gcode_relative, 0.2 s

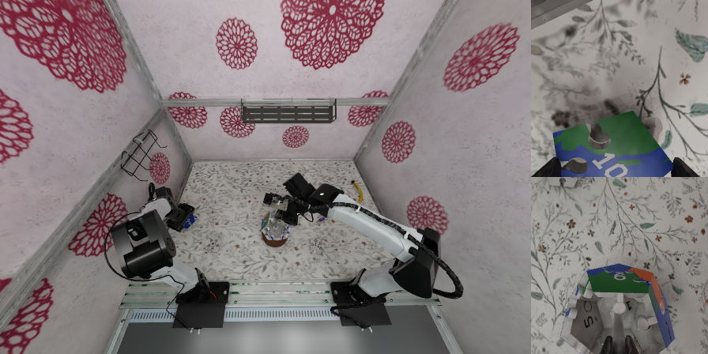R 238 8 197, 12 53 -84, 98 -22 0, 10. L 300 453 38, 23 0 -97, 89 -41 21, 76. Camera -56 59 799, 64 0 -77, 0 -100 0

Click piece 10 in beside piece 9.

T1 G91 G1 X0.0 Y0.0 Z0.0 A0.0 B0.0 C0.0 S0.0
T2 G91 G1 X-13.7 Y-13.5 Z16.4 A3.0 B2.5 C-1.7 S35.5
